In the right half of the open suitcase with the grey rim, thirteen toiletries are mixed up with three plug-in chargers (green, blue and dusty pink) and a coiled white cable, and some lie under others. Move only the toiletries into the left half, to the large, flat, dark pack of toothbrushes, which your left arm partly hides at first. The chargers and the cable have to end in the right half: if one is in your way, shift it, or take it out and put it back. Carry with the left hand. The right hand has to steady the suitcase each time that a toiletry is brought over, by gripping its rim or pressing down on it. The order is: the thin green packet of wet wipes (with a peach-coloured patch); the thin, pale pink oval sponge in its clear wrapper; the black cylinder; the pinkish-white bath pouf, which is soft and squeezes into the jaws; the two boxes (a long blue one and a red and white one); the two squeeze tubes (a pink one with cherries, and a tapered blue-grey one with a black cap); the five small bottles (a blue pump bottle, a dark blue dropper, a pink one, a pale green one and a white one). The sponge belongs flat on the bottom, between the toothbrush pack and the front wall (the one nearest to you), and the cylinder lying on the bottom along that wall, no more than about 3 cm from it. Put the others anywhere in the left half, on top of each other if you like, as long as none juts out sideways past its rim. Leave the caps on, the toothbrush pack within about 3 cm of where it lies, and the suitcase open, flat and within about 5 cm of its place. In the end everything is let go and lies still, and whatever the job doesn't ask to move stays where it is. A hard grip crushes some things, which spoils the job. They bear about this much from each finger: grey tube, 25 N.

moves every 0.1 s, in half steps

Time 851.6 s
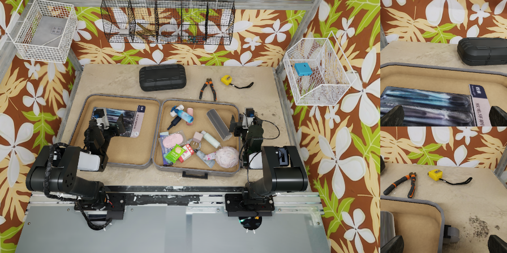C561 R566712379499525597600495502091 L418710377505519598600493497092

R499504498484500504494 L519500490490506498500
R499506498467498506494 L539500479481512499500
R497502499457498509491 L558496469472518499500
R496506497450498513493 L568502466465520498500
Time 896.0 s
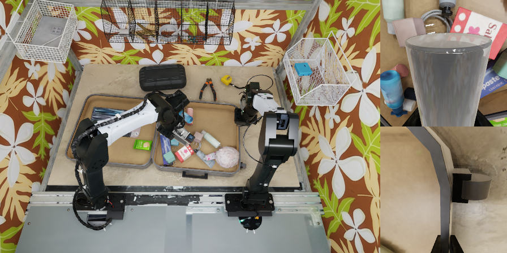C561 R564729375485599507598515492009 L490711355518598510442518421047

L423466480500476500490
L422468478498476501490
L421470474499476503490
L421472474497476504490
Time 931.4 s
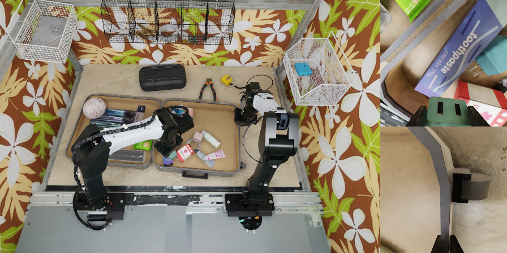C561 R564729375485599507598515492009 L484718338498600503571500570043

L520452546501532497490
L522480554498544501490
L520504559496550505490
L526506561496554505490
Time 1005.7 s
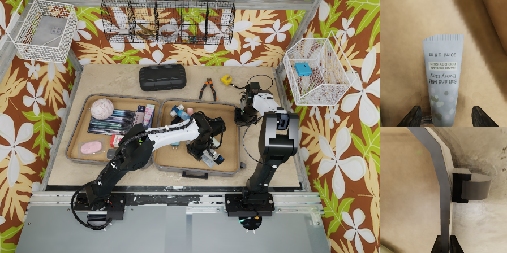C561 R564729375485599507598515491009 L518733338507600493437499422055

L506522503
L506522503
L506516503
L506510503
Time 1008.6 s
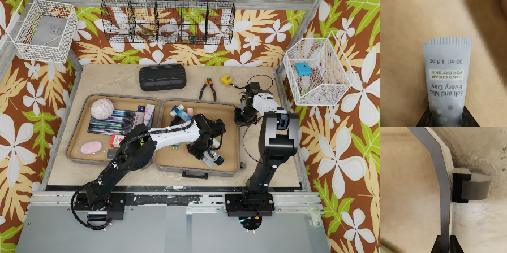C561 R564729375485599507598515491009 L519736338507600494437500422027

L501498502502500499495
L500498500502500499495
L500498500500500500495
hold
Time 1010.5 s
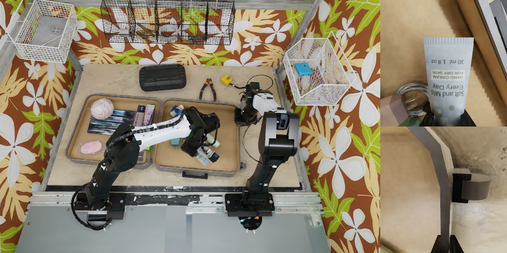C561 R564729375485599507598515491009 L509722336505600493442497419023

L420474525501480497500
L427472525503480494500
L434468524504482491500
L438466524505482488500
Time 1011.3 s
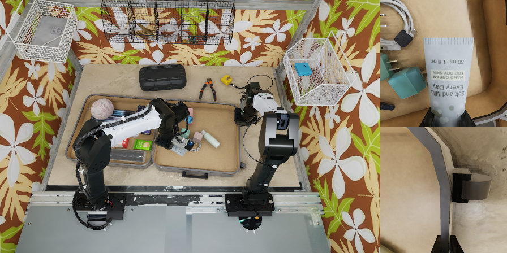C561 R564729375485599507598515491009 L482718343505600493461496408023

L433474520504484491500
L433474520504486491500
L433476520504488491500
L432480518504488491500
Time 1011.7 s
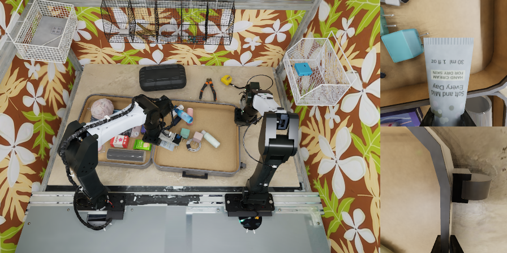C561 R564729375485599507598515491009 L469716346506600495472497404023

L433482515504488491500
L433486515504490491500
L434490517504490491500
L435496519504490491500
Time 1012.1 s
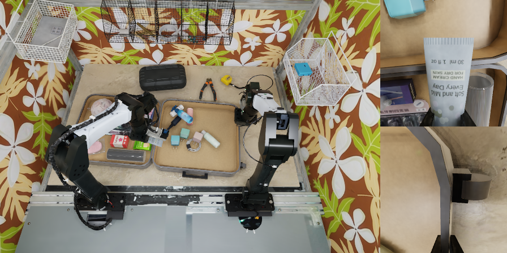C561 R564729375485599507598515491009 L456715349507600496483497402023

L437502518504490491500
L440512516504492491500
L443520517506492490500
L463532515507496492500
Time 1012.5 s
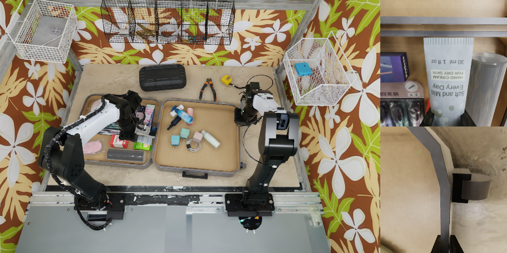C561 R564729375485599507598515491009 L445719350508600495492496400023

L481536515509502491500
L497534515509506491500
L503520514509506491500
L508518514507504492500
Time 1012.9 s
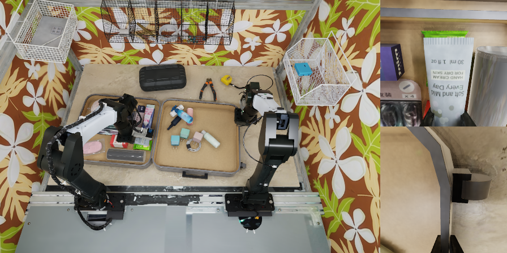C561 R564729375485599507598515491009 L442725351509600497493498400023

L510522510505504493500
L512524505503504494500
L511526503502504495500
L511524503502504495500
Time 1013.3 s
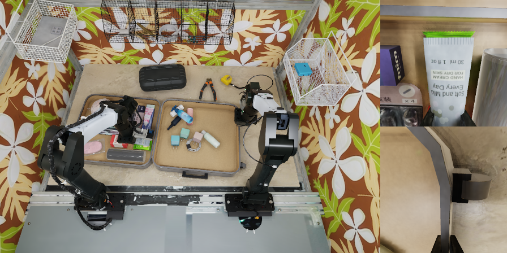C561 R564729375485599507598515491009 L442728352509600499493499400023

L511524503502504495500
L511524503502504495500
L511520503500504496500
L511514503500504496500
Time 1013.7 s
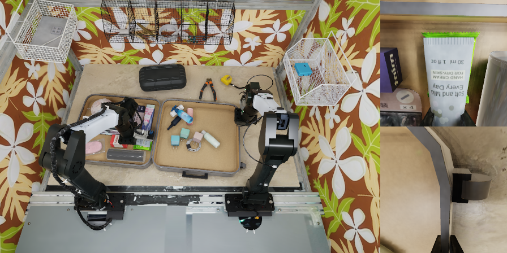C561 R564729375485599507598515491009 L442730352509600499493500400023

L508510502
L507506501
L506506499
L506506499
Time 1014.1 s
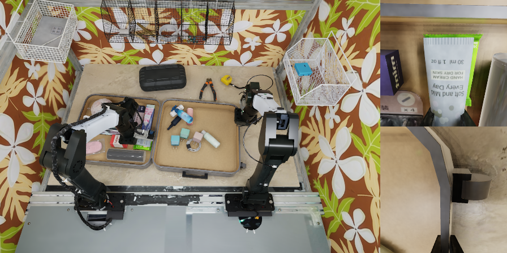C561 R564729375485599507598515491009 L442731353510599499493500400023

L505504497
L504502498
hold
hold
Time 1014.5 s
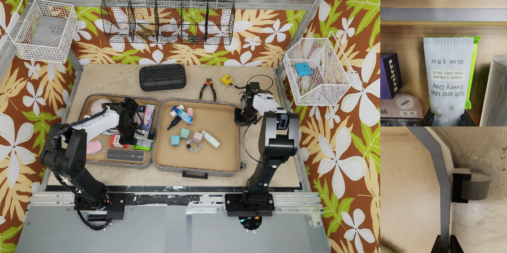C561 R564729375485599507598515491009 L443731352511599499492500400023

hold
hold
L500500500500500500520
L500500500500498500520
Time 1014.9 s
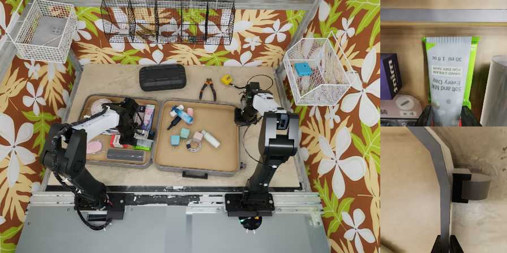C561 R564729375485599507598515491009 L443731352511599499492500400032

L500500500500498500511
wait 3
L498476501
L496454500
L502430504
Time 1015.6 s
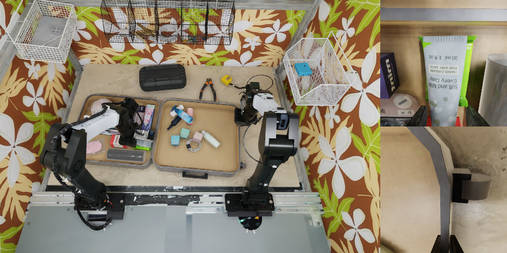C561 R564729375485599507598515491009 L443731352511599497492498400042

L507410510
L516418514504484498500
L521436509500470500500
L528458506496456500500
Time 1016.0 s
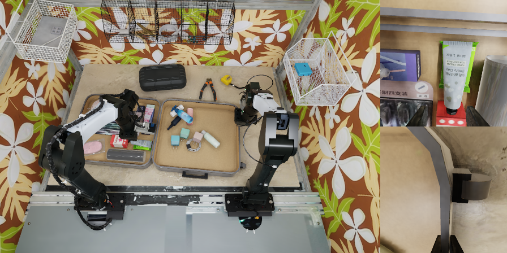C561 R564729375485599507598515491009 L446720355512599500499500400042

L532470510496448500500
L534478516496442502500
L534486521496440502500
L533488523496438502500
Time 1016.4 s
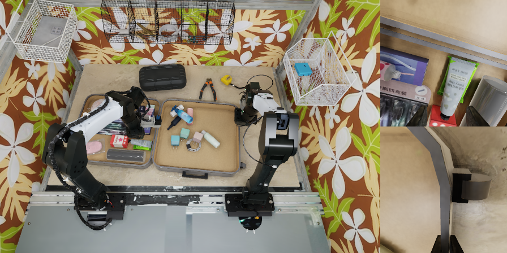C561 R564729375485599507598515491009 L452718357513599501523498403042

L532488526498438501500
L531488529501438502506
L531486529501438502506
L532486530501438502500
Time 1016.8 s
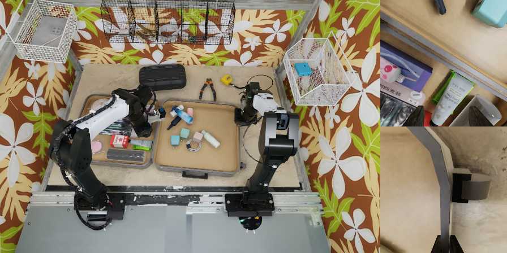C561 R564729375485599507598515491009 L458717359513599502549495413048

L533486532503438501500
L533488532503438501500
L533488532503438501500
L534486534503438501500
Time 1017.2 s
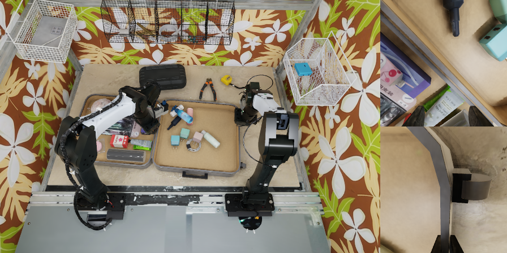C561 R564729375485599507598515491009 L464716363513599504571494430048

L532486535502436499500
L531486533502438499500
L530488531502438499500
L532488530502438499505
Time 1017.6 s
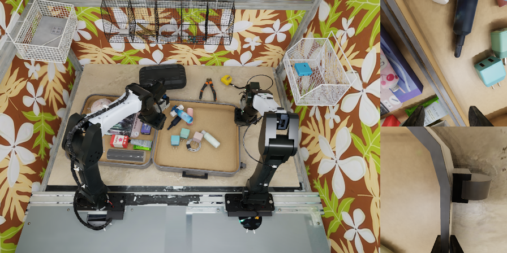C561 R564729375485599507598515491009 L470716366514599506587491452049

L532488530502438499505
L532488530504438498500
L530488531504438498500
L531488533504438498500
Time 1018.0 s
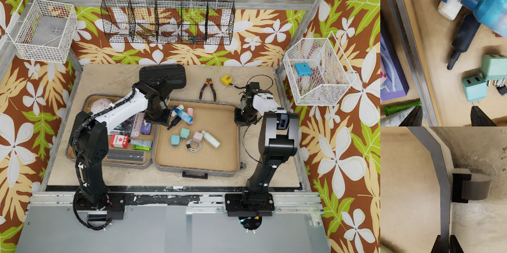C561 R564729375485599507598515491009 L476715369514599508597488478052

L532488535504438498500
L531490533503438496500
L530490531503438496500
L529490530501438497505
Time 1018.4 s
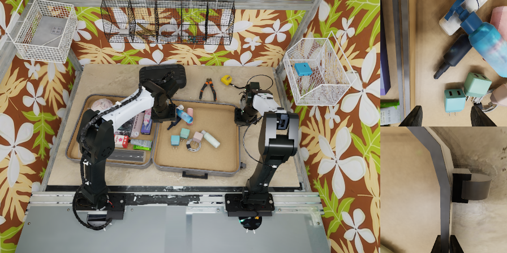C561 R564729375485599507598515491009 L482714373515598511599485505054

L530490531503438496505
L530490531503438496500
L528490531501438497500
L529490532503438496500
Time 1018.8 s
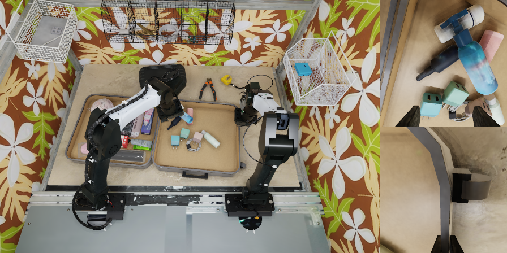C561 R564729375485599507598515491009 L488714376515598513594481529057

L528492531503438496500
L523494526501442497500
L520494525502448499500
L514494522502454499500
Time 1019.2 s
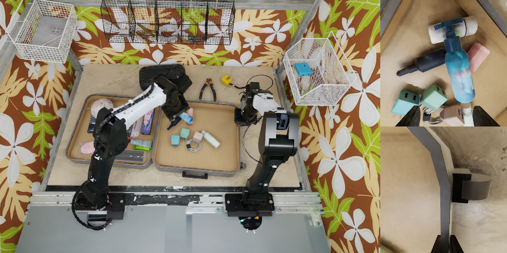C561 R564729375485599507598515491009 L493713379516597516582478553057

L504496516504468503500
L501496515504472503505
L505496518504474503505
L509496520504472503500
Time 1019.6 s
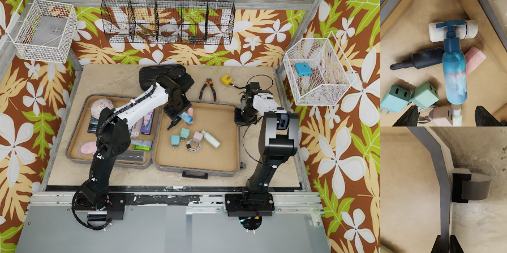C561 R564729375485599507598515491009 L496712381516597517572477565061

L510496519504472503500
L506498515504474503500
L499498512505482504500
L494498510506488506500
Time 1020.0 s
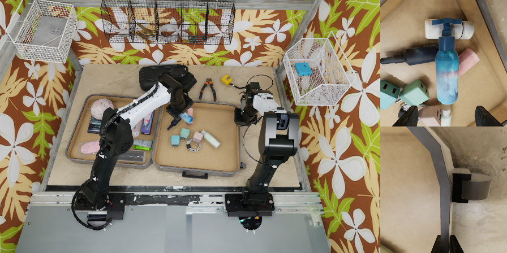C561 R564729375485599507598515491009 L498712382517597518566476571061

L494498510506492506500
L494498510506494508500
L494498510506494508500
L496498509506496506500
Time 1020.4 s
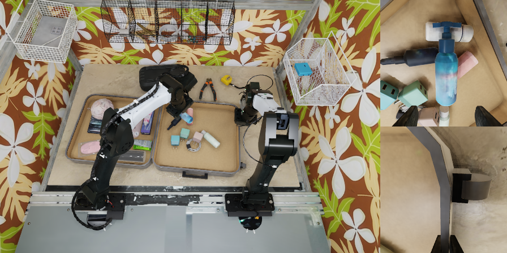C561 R564729375485599507598515491009 L498712383515597519564476573061

L497500506
L496500505
hold
hold
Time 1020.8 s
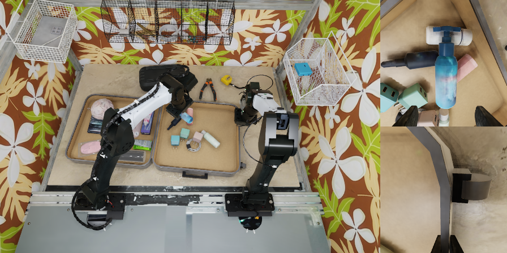C561 R564729375485599507598515491009 L497712383513597521564476573061

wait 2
L505518504
L508536507
L509554509
L510562510
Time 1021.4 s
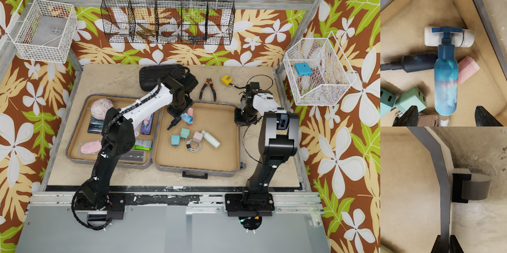C561 R564729375485599507598515491009 L497715384512597521564476573061

L510558510
L509538509
L506530508
L506526506
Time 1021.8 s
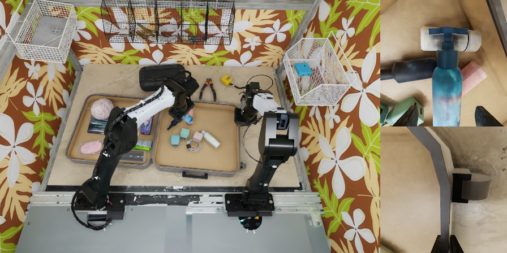C561 R564729375485599507598515491009 L499721385512597521564477573061

L505528504
L504532503
L502532504
L502532504
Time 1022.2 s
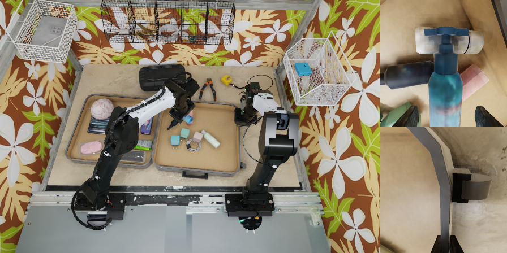C561 R564729375485599507598515491009 L499724386512597521564476573061

L502530504
L501524502
L499520498
L498516496
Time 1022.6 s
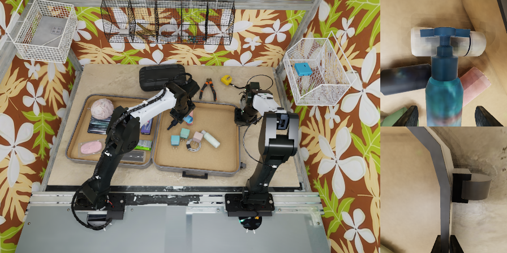C561 R564729375485599507598515491009 L500726387513597521564476573061

L496514497
L498512496
L499510498
L497508499
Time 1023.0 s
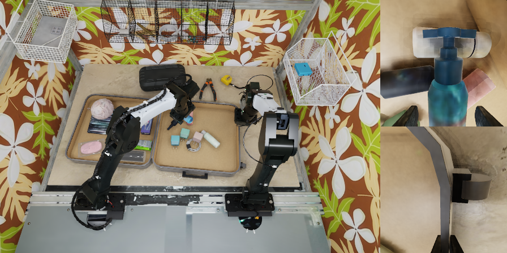C561 R564729375485599507598515491009 L500727386512597521564476573061

hold
hold
L500500500499500498460
L500498500499500498460
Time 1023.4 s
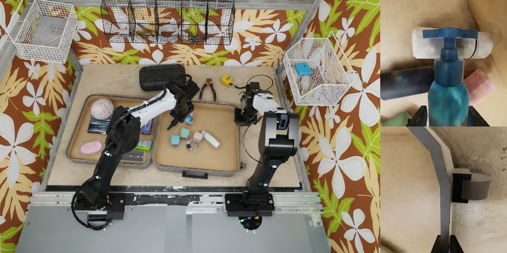C561 R564729375485599507598515491009 L500728386512597521564476573042

L500498500499500498460
L501498497498502501467
L501498497498502501467
L501498497497502499467
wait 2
L504498498
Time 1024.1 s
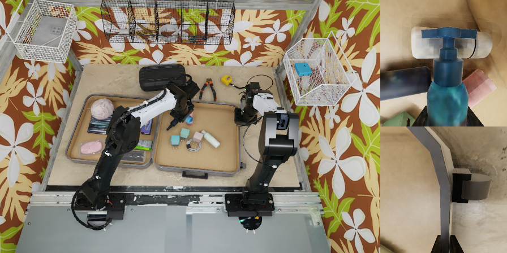C561 R564729375485599507598515491009 L500728386512597521564476573034

hold
hold
hold
hold
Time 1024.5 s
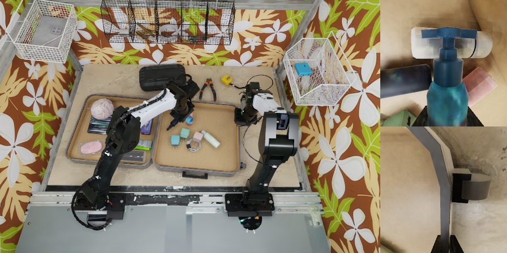C561 R564729375485599507598515491009 L500728386513597520564477573034

hold
L500478500
L500456500
L497432499
L492418498
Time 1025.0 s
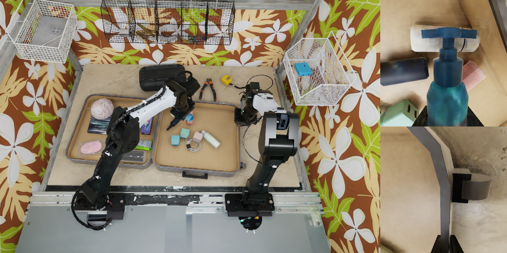C561 R564729375485599507598515491009 L501723386514597519565476573034

L466430491503504505490
L442444485502510508490
L421462483501518511490
L408456490507522510490
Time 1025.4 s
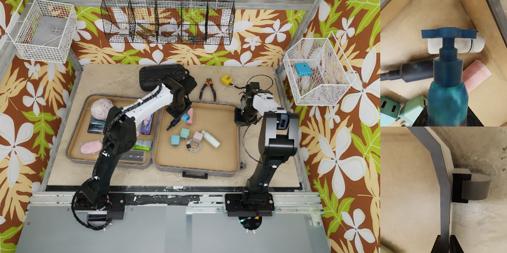C561 R564729375485599507598515491009 L496720384511598516569481570034

L408454497512526505490
L413456499514530504490
L422462503515532503490
L425466504515534503490
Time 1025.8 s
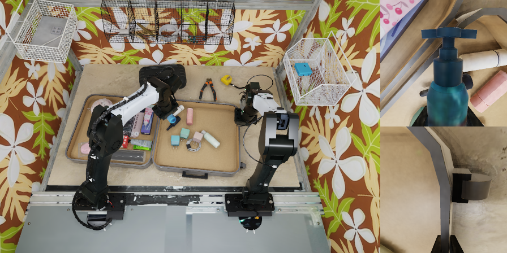C561 R564729375485599507598515491009 L481718382508599514578485561034

L424470502515534503490
L422470503515534503490
L422470503516534505490
L423470505516534505490
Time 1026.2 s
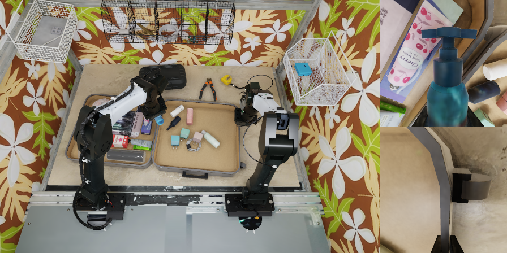C561 R564729375485599507598515491009 L466719380506599513587488547034

L424472502516534505490
L423474500514534506490
L420474499514536506490
L420476499513536507490
